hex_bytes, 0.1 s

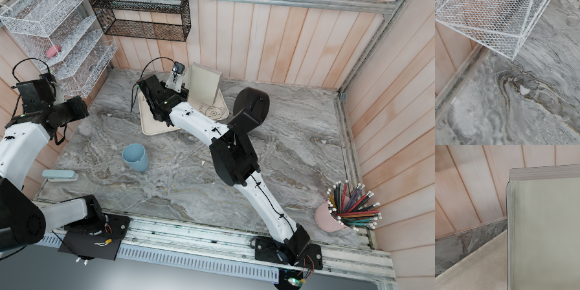R -133 578 623, 26 32 91, 92 22 -33, 6. L -483 564 502, -23 61 76, 94 -5 32, 65. Camera 760, 0 85 53, 100 0 0

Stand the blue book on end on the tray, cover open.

7D27F58097F78047DFFFF800800800800800800530
